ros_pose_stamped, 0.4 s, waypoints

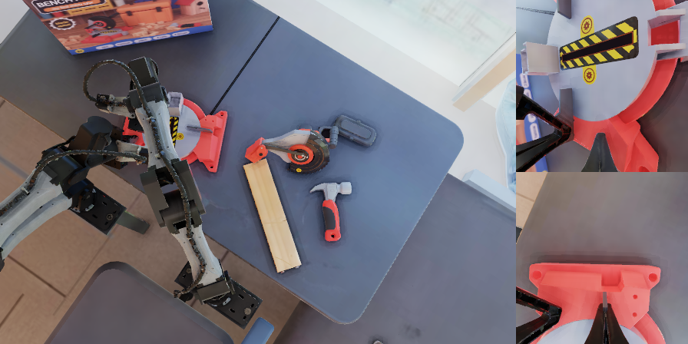R 245 202 62, -16 39 -91, 91 42 2, 3. L 197 182 56, 64 -11 -76, -75 -34 -57, 0. Camera 75 -276 1355, 17 11 -98, 55 -83 0
right_pose: {position: {x: 0.2445, y: 0.2022, z: 0.0619}, orientation: {x: -0.523, y: -0.825, z: -0.123, w: 0.175}}
right_gripper: {position: 0.0030}
left_pose: {position: {x: 0.1967, y: 0.1817, z: 0.0557}, orientation: {x: -0.758, y: 0.553, z: -0.310, w: 0.151}}
left_gripper: {position: 0.0000}

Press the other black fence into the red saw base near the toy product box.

right_pose: {position: {x: 0.2434, y: 0.2023, z: 0.0606}, orientation: {x: -0.524, y: -0.825, z: -0.118, w: 0.176}}
right_gripper: {position: 0.0355}
left_pose: {position: {x: 0.1961, y: 0.1816, z: 0.0541}, orientation: {x: -0.764, y: 0.558, z: -0.293, w: 0.140}}
